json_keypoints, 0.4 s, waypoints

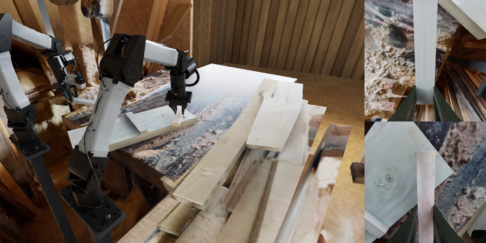R 474 -153 84, 21 12 -97, 49 -87 0, 28. L 244 315 100, 11 -24 -96, -94 -33 -3, 30. Camera -148 -677 485, 68 56 -48, 63 -77 0
{"right": {"points": [449.1, -167.6, 200.4, 462.0, -132.2, 83.9, 485.8, -174.4, 83.8]}, "left": {"points": [230.0, 344.0, 215.4, 219.9, 306.8, 99.0, 267.1, 323.5, 100.3]}}

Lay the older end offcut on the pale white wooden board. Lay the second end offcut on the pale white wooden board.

{"right": {"points": [465.1, -120.5, 203.9, 476.0, -88.6, 88.2, 492.4, -100.1, 88.4]}, "left": {"points": [231.2, 237.1, 212.5, 222.5, 205.4, 96.7, 242.5, 205.3, 96.9]}}
